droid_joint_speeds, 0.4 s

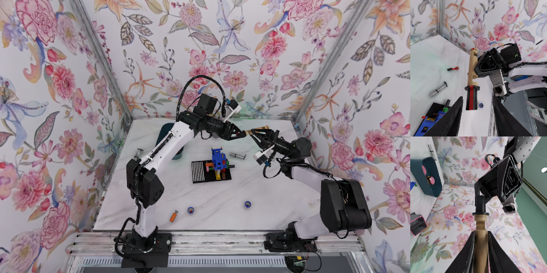R joints 3 87 42 66 -60 -80, 360 -141 314, 43 89 18, -20 -10 97, 22. L joints -33 110 115 -44 48 -3, 342 -72 335, 3 -90 -43, -82 -27 50, 51. Camera -124 71 882, 63 -1 -77, 0 -100 1

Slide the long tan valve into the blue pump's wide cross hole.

[0.00, 0.00, 0.00, 0.00, 0.00, 0.00, 1.00, 0.00, 0.00, -0.02, 0.02, -0.01, -0.01, 0.45]
